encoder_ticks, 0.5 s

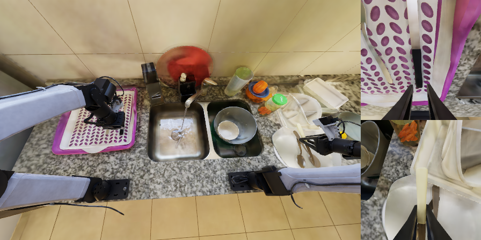R joints -77 104 66 -55 -30 -91, 155 -585 62, 48 16 -86, 24 -97 -5, 16. L joints -8 94 57 -54 1 -8, 260 276 48, -4 1 -100, -1 -100 -1, 28. Camera 49 12 562, 42 -5 -91, -5 -100 3
1171,3233,2803,1424,1711,1009,16,1956,3118,2698,1428,2055,1961,28

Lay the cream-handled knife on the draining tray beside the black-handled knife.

1380,3004,2770,1177,1717,1395,0,1858,2907,2628,1495,2278,2112,43
